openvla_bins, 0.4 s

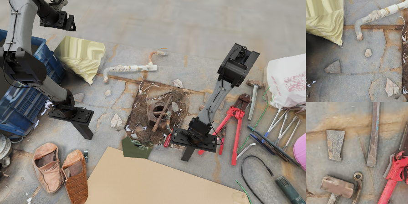R 436 -113 1128, 11 23 97, 94 28 -17, 53. L -397 -336 870, 9 7 99, 97 20 -11, 92. Camera 1192, 0 -51 -86

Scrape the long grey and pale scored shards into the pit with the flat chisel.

146 138 171 126 130 133 127 128 128 128 128 128 128 255
